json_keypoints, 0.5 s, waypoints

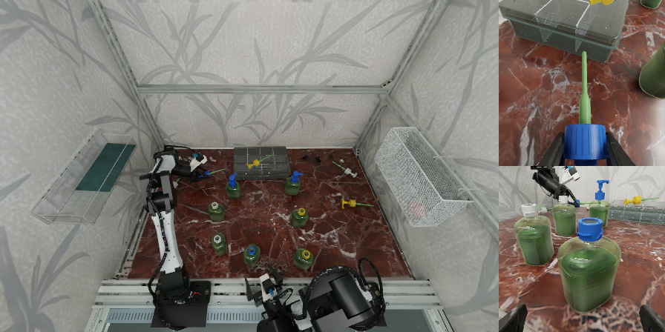R 59 33 54, 90 42 -9, 42 -91 0, 92. L 510 285 60, 23 -80 -55, -93 -35 12, 32. Camera -115 56 886, 64 1 -77, 1 -100 -1
{"right": {"points": [-49.4, -17.4, 64.2, 35.3, 83.8, 54.2, 82.5, -17.5, 53.7]}, "left": {"points": [482.5, 381.3, 125.6, 485.9, 276.0, 62.6, 534.2, 294.0, 56.4]}}

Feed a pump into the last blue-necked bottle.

{"right": {"points": [-49.4, -17.4, 64.2, 35.4, 83.8, 54.3, 82.5, -17.5, 53.7]}, "left": {"points": [453.3, 330.1, 223.2, 462.3, 233.5, 151.8, 477.3, 243.5, 143.0]}}
